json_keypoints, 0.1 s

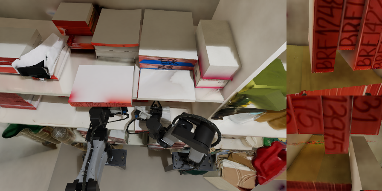R 284 -25 116, 99 -4 -10, 10 0 99, 58. L 285 228 149, 96 -9 -27, -28 -13 -95, 59. Camera -96 39 887, 48 1 -87, 5 -100 1
{"right": {"points": [164.9, -19.6, 128.5, 280.1, -24.8, 77.3, 288.1, -25.1, 155.1]}, "left": {"points": [169.9, 239.3, 181.4, 274.0, 222.7, 111.8, 296.0, 233.3, 186.8]}}

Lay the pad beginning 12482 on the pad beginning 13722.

{"right": {"points": [162.0, -26.8, 126.8, 277.2, -34.1, 75.6, 285.3, -32.7, 153.3]}, "left": {"points": [174.4, 241.6, 181.6, 282.6, 222.6, 119.6, 299.0, 227.2, 195.8]}}
